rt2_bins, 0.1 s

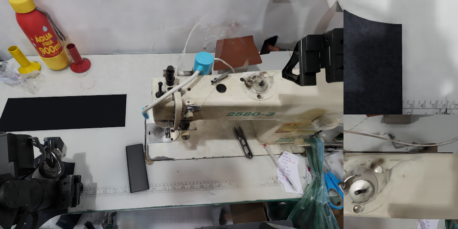R 269 -259 307, 47 -2 -88, 0 -100 2, 92. L 154 237 29, 22 0 -98, 1 -100 0, 68. Camera 65 0 552, 48 -6 -88, -6 -100 4

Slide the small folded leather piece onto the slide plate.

0 128 128 128 128 128 128 0 132 116 134 128 117 128 49
